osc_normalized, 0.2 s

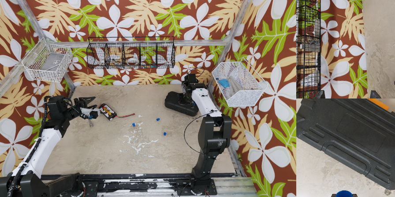R 450 -293 155, 41 2 -91, 6 -100 1, 14. L 368 229 269, 76 -57 -31, -34 6 -94, 44. Camera -124 -64 874, 65 0 -76, -2 -100 -1

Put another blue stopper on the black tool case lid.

[0.078, -0.073, -0.021, 0.003, 0.006, -0.056, 1.00, 0.000, 0.000, 0.000, 0.000, 0.000, 0.000, 0.05]
